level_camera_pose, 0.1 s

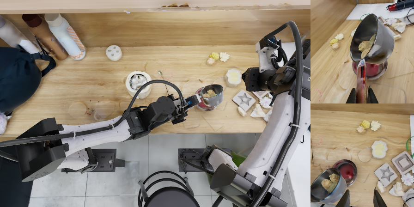R 300 521 280, -4 81 58, 100 0 7, 29. L 119 631 232, 77 40 49, 42 25 -87, 13. Camera 796, -1 94 34, 100 1 0
R575630320496581558600500507029 L530658308577540549542525413013

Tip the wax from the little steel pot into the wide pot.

R575630320496581558600500507030 L534659305585538537533516407000
